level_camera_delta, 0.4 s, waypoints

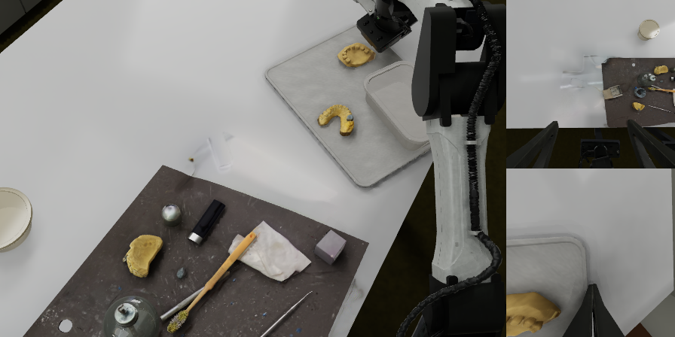R 255 763 761, 17 92 35, 81 -33 49, 1. L -232 463 -83, -41 88 24, 50 0 86, 94. Camera 776, 0 85 53, 100 0 0

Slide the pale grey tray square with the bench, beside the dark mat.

R457508482489483497501 L500500500
